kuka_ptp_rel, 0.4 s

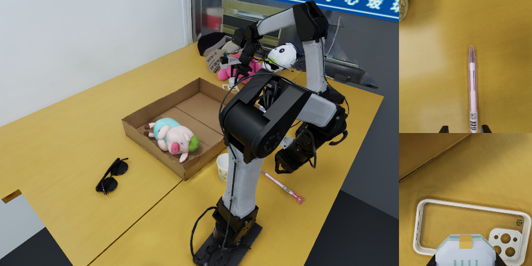R joints -11 112 83 -52 -20 -64, 404 -328 78, 21 30 -93, 82 -58 -1, 44. L joints -105 89 59 -61 -17 -92, -18 53 90, 29 -6 -96, -23 -97 -1, 28. Camera -134 586 651, 48 -58 -66, -77 -64 1

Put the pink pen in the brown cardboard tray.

R: GRIP(36.9)
L: PTP_REL {A1 0.09, A2 5.39, A3 -4.85, A4 10.20, A5 2.89, A6 -0.09}
L: GRIP(33.5)
